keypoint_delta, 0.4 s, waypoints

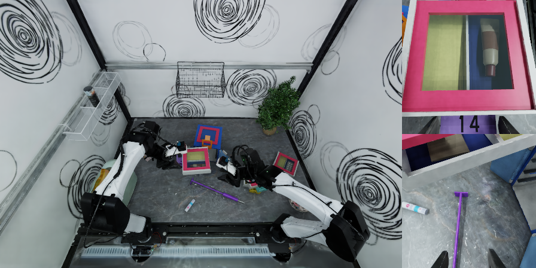R 101 729 350, -72 65 24, 33 2 94, 39. L -98 660 383, 61 79 6, 10 0 -100, 56. Camera 888, 0 77 64, 100 -1 0

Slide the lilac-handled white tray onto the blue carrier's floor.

R503561465574564485588560489 L500500500499500515501500485
